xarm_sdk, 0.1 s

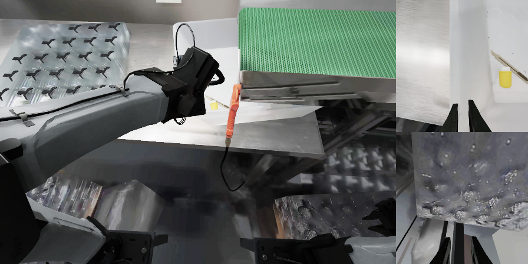R 93 -509 -115, -8 21 -97, -93 -37 0, 27. L 368 65 101, 55 8 -83, 15 -99 1, 14. Camera 49 2 559, 45 4 -89, 5 -100 -2
right.set_servo_cartesian([93.1, -509.4, -114.8, 179.9, 13.0, -68.2])
right.set_gripper_position(245)
left.set_servo_cartesian([367.6, 64.8, 101.0, 179.3, -33.8, 9.1])
left.set_gripper_position(128)

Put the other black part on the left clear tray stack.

right.set_servo_cartesian([93.2, -509.7, -114.8, 179.9, 12.9, -68.2])
left.set_servo_cartesian([368.7, 69.7, 101.0, 180.8, -34.0, 8.4])
left.set_gripper_position(93)
